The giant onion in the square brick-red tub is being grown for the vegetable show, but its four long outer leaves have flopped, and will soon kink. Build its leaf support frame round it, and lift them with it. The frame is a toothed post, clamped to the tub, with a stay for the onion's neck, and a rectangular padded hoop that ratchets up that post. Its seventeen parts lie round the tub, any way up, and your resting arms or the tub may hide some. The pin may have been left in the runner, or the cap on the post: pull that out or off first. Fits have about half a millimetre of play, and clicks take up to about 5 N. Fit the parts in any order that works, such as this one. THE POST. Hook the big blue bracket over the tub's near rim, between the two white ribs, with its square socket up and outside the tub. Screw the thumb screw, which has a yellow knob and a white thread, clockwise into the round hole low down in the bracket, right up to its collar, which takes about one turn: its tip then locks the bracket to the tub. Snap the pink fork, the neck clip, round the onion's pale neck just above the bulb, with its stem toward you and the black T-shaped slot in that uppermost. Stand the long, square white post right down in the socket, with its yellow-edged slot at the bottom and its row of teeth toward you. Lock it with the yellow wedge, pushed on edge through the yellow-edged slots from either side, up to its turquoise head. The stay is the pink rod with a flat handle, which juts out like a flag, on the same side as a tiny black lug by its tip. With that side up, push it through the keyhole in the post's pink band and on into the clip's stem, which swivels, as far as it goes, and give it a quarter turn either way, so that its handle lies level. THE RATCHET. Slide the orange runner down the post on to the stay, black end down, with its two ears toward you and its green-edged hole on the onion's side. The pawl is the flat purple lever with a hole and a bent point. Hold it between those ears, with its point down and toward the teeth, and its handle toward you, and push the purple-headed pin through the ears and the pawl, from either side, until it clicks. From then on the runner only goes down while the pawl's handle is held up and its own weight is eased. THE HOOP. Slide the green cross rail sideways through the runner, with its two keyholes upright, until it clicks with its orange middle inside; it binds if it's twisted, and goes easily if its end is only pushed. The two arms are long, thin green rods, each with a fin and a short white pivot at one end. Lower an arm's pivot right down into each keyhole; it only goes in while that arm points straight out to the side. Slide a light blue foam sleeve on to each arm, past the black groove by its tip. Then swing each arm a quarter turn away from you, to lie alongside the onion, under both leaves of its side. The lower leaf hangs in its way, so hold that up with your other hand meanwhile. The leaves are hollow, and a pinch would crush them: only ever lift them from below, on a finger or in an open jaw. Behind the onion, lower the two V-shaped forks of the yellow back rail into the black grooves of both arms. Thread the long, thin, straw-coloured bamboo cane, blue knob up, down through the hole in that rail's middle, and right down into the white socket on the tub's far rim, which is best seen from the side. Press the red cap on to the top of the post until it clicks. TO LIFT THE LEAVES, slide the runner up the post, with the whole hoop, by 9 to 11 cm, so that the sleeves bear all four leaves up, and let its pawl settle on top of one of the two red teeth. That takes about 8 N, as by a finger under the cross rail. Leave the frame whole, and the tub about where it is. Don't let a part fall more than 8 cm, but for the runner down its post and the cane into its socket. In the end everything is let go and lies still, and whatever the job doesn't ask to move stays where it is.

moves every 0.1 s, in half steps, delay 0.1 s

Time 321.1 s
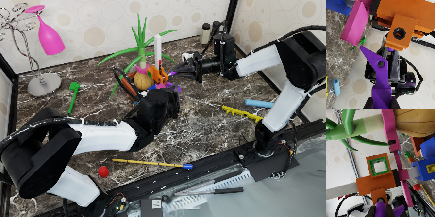C551 R510632403402511486514597482013 L511629380540517590480406526019

R510508508
R505506504
R500506500
R498506499
R498506499
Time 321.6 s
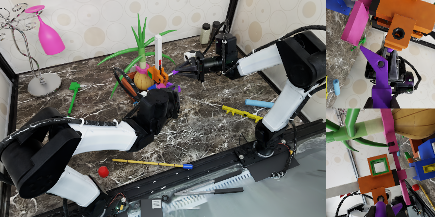C551 R511632404402511486514598483013 L511629380540517590480406526019

R498506499
R496506499
R496506499
R496506499
R498504499
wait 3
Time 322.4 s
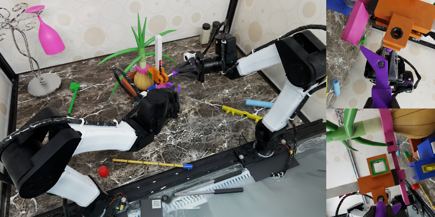C551 R511632404402511485514597482013 L511629380540517590480406526019

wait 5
R501502503 L497496503503502499490
R502502505 L495494507
R503502503 L492496510
L492498510
L496500505
hold
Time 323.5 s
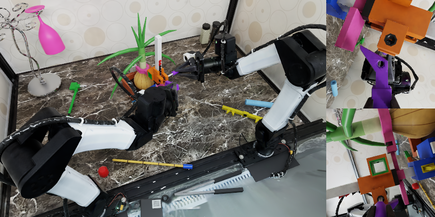C551 R511633404402511485514597481013 L509629382540516590479406526019

hold
hold
hold
hold
hold
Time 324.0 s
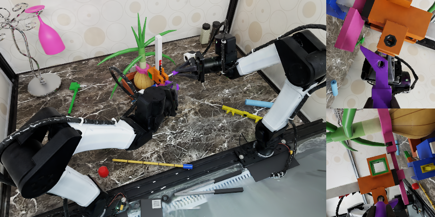C551 R512633404402511485514597482013 L510629382540516590479406526019

L499502502
L501502503497498501490
L499502504
L496502505
L496506505
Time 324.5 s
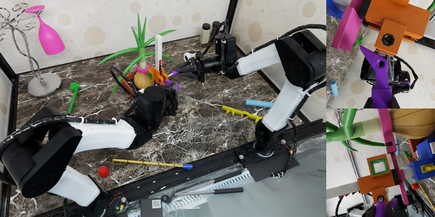C551 R512633404402511485514597482013 L510628382541515590479405525019

L494508504
L497506503
L497506503
L496506505
L496506505
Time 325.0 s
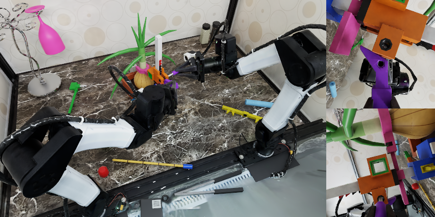C551 R512633404402511485514597482013 L509628383540515591479405525019

L493506508
L492506510
L492506510
L494506511
L494506513
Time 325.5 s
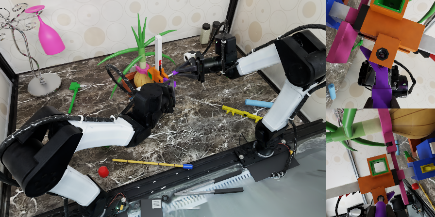C551 R512633404402511485514597482013 L507628385539515591479406525019

L494504511
L495504509
L499504504
L499506502
L500506500
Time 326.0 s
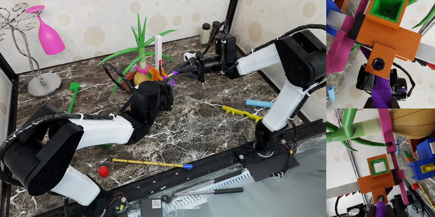C551 R512633404402511485514597482013 L506628387539515591479406525019

L500506500
L500506500
L500506500
L500506500
L500506500
L500504500
hold
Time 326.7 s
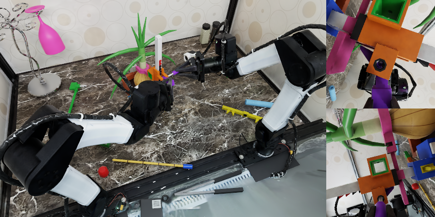C551 R512633404402511485514597482013 L506629387540516590480406526019

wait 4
R497500497
R492498493501498498490
R492498493
R493498495
R491496495
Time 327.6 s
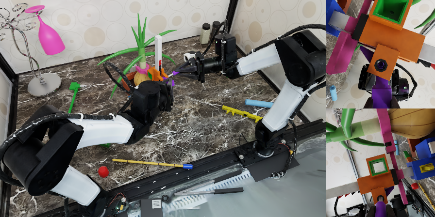C551 R512633404402512485514597481013 L506629387540517590480406527019

R491496495
R490496492
R490496492
R486496491
R485498488
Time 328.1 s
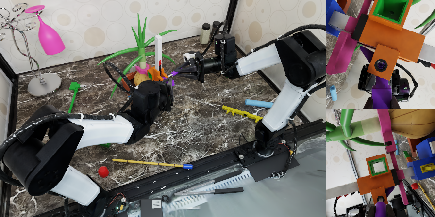C551 R511633403402512485515597482013 L506629387540517590480406527019

R482498485
R480498485
R482496485
R484498486
R484498486
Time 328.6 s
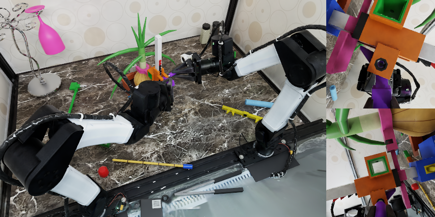C551 R508633402402512484515597482013 L506629387540517590480406527019

R484498486
R486498487
R486498485
R488498487
R489498488
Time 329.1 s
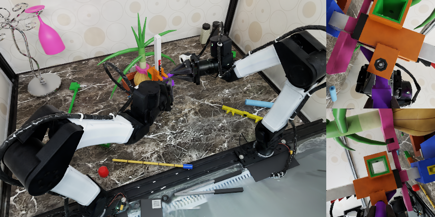C551 R507633401402513485515597482013 L506629387539517590480406526019

R491498488
R493498489
R493498491
R494498492
R496498492
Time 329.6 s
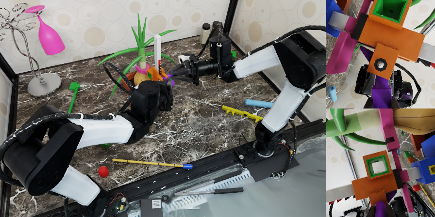C551 R506633400402513486515597482013 L506629387540517590480406526019

R499498496
R499498496
R499498496
R499498496
R504504514500508500490 L500500500500500500514
R506508532499516496490 L500502500500500500514
R507508530499516496514 L493498478500500500512
